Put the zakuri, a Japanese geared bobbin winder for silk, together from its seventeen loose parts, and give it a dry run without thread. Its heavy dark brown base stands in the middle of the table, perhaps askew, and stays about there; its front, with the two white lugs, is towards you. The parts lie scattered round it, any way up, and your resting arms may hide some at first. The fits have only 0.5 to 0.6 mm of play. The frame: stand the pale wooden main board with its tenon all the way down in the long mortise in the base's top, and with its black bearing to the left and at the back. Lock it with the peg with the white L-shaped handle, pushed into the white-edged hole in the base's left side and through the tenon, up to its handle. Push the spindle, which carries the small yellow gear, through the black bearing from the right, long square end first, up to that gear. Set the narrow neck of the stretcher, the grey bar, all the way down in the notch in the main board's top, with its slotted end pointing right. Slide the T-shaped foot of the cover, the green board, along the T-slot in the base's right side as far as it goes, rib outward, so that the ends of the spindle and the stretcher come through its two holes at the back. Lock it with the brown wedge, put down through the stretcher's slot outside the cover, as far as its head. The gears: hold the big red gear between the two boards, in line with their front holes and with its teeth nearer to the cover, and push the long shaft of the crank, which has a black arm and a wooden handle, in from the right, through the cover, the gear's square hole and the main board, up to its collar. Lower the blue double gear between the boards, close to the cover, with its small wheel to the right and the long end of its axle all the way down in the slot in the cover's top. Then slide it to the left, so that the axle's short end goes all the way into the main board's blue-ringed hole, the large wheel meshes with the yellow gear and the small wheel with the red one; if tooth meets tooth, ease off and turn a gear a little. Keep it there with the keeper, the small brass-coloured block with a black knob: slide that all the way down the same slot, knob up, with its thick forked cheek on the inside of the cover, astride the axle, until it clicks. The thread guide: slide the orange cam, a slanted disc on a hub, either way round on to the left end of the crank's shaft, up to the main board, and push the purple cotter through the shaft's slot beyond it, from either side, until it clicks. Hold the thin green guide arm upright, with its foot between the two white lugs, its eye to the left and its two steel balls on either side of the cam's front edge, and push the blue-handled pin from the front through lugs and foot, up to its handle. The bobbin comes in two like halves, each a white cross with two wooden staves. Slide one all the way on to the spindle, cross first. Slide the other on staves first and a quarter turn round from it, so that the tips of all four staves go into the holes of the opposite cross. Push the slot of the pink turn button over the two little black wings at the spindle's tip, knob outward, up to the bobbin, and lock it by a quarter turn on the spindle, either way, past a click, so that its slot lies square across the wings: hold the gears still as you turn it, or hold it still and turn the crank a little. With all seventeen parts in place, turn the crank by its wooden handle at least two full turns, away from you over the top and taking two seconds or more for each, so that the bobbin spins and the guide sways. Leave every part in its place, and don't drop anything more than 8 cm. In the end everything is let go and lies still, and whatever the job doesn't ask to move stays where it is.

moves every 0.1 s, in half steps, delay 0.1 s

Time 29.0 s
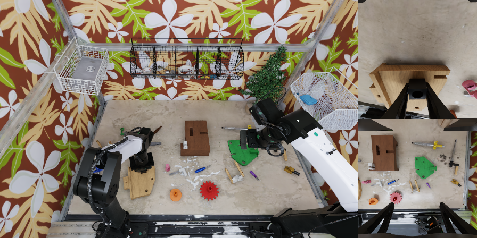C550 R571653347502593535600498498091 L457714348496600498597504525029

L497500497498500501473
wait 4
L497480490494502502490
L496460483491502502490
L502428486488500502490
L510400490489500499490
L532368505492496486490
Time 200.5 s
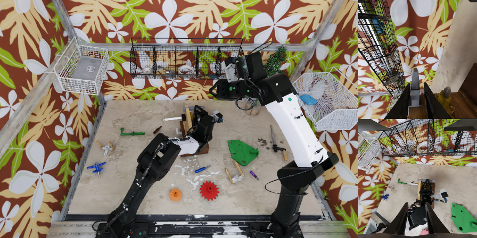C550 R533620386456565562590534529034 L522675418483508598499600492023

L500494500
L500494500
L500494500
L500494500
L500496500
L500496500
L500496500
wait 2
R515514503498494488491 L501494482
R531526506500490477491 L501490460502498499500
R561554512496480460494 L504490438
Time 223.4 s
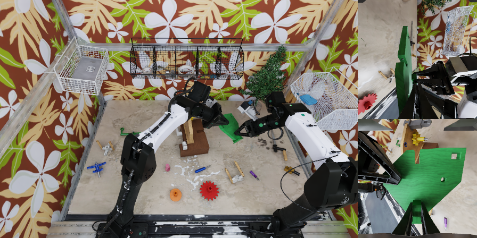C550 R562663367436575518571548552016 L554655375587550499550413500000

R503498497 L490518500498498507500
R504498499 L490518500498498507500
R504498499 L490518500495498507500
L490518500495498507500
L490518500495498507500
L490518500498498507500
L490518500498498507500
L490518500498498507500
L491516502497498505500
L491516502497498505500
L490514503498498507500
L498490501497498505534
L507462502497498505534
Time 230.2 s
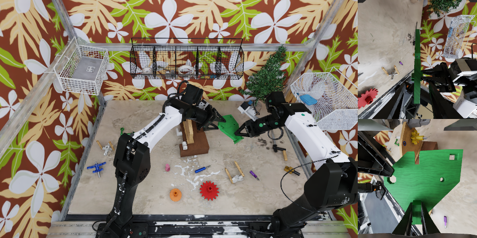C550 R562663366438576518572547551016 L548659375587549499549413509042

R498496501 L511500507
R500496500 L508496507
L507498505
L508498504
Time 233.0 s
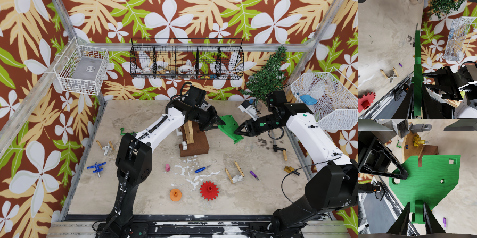C550 R562661367437575520571546553027 L550660376587549501549413510011

R502508499 L499496498
R502506499 L499496498
R502506499 L500496497
R502506499 L499496498
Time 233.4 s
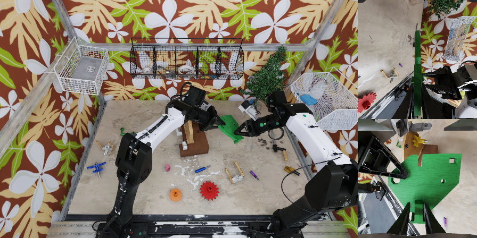C550 R562661367437575520571546553027 L550660376587549501549413509011

R502506499
R502506499
R502506499
R502506499
R500504500
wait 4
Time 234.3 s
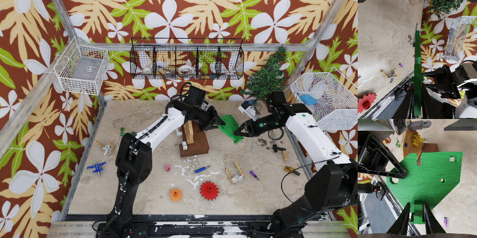C550 R562662367437575519572547552027 L550660376587549501549413509011

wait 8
R512484493499498498500
R526470484
R539448484501496502500
R547434488505496503500
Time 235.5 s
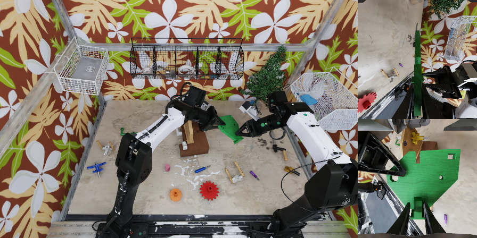C550 R564660366438576518572547550027 L550660376587549501549413509011

R535468531514496514500 L505520519510492512491
R520508569520496525500 L510544538519482526491
R504566594522496536500 L514582571537464552491
R495598609527496543500 L519618597553452573491
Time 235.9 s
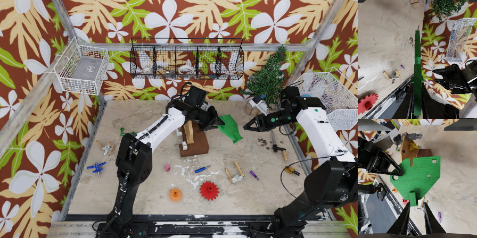C550 R571658371434572523571549550027 L551661377584553507553415507011

R487614595535494549500 L509644611566444591491
R483610588544494552500 L486654614570438603491
R481598553544492552500 L460624604578434607491
R483586529543492547500 L443582595585432606491
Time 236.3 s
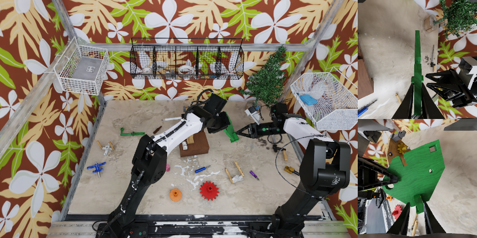C550 R571683381421556526560562551027 L557678388556573539580440498011

R485556510537492540500 L434532571590434602491
R487532500531492532500 L432498552593436600491
R492496506528492521500 L428490532573450578491
R495480509523494512500 L425492519554462557491
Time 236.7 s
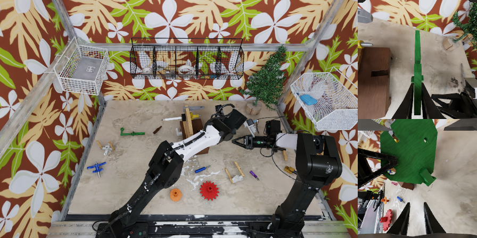C550 R569698380413539529549567556027 L554684394513566574598479501011

R496476508518496509500 L429496516534472536491
R497482503511496507500 L433490518524476524491
R497486500508496507500 L452460520522482511491
R499488498505496506500 L464444522524484504491
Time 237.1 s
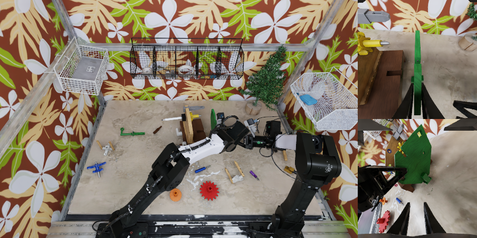C550 R568697381412535530547564561027 L548691393496559581600499506011

R499490498504498505500 L469446519522484502491
R500494500 L471458515519486505491
L473472514515486506491
L472476513513486507491
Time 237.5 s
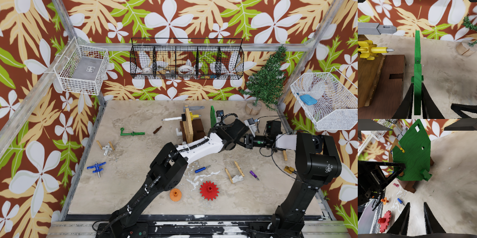C550 R568696381410533530544564563027 L547687394496556583600496507011

L473478511512488506491
L478480510509490505491
L483484508508492504491
L491488505505494503491
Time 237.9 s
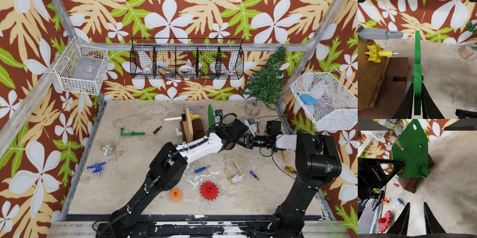C550 R568696381410532530544564563027 L544685395491552585599498511011

L498492501
L502494499
L504496499
L504500499
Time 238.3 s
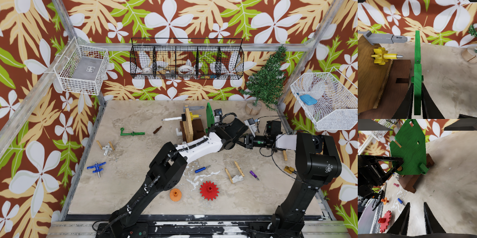C550 R568696381410532530544564563027 L543684396489550586599499513011

L503502497
L503506497
L502510496
L503508497
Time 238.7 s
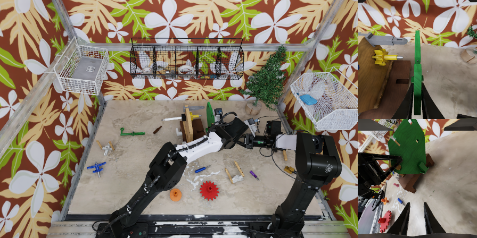C550 R568696381410532530544564563027 L543683396489550586599499513011

L502508499
L503508500
L503506500
L503506500
L503508500
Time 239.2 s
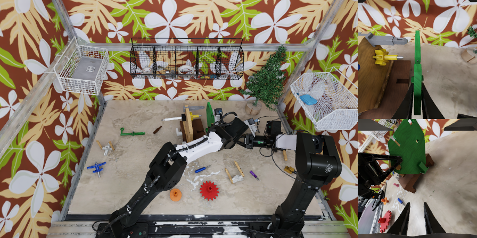C550 R568696381410532530544564563027 L543683396489550586599499513011

L502508499
L502508499
L502508499
L500508500
L500508500
L500508500
L502508499
L499506496
L497506493
L491506495
L486504496
L489494499
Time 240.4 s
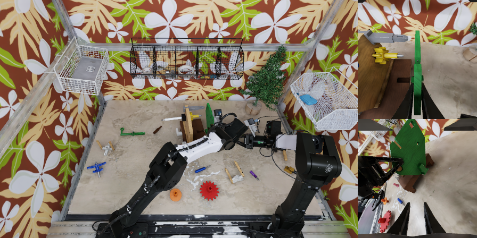C550 R568696381410533530544564563027 L542685395488551585599501513011

L496480498
L500472500503502495491
L500470500503502495491
L499470498503502495491
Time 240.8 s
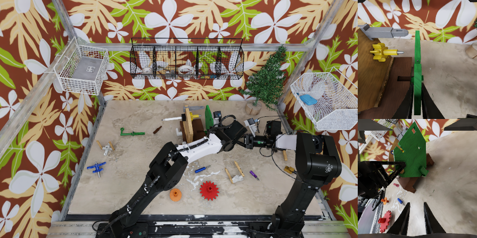C550 R568696381410533530544564563027 L542687395487551585599502513011

L499470498503502495491
L499472498503500495491
L500476500
L501488502
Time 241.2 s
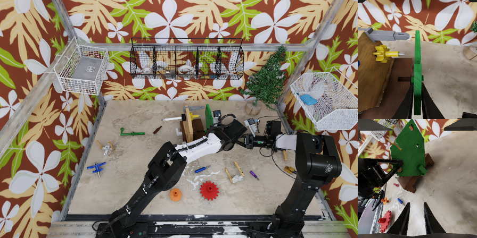C550 R568696381410533530544564563027 L542684395489551585599500513011

hold
hold
hold
L498500501
L497500503
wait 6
L497498503
L494498502
L496498501
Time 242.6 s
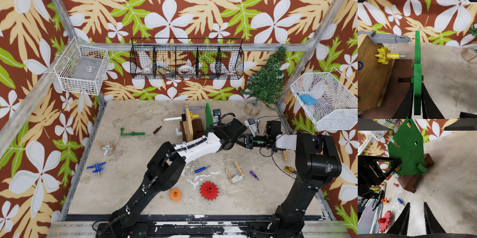C550 R568696381410533530544564563027 L541683395489550586599499513011

hold
hold
hold
hold
hold
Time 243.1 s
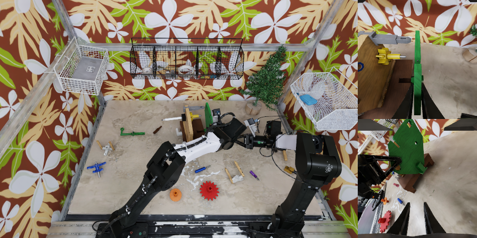C550 R568696381410533530544564563027 L541683395489550586599499513011

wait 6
L502500499
L503502497
L503502497
L503500497
hold
hold
hold
hold
L499500498
L496502498
L494500499
L493500498
L490502498
L492502496
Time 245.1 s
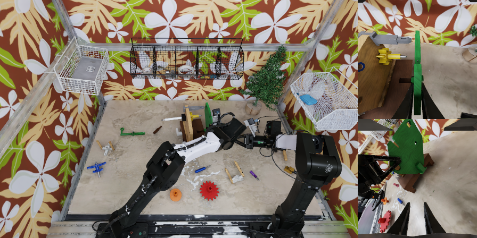C550 R568696381410533530544564563027 L541683395489550586599500513011

L496498498
hold
hold
L497498500
L494498499502502499491
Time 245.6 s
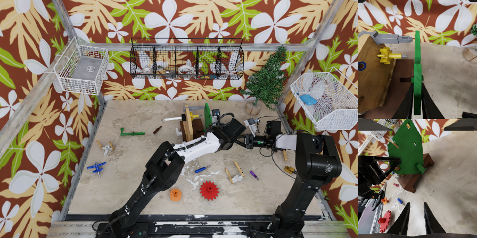C550 R568696381410533530544564563027 L540683395489551586599500513011

L492498499
L487500500
L483500501501502504491
L479502499499502508491
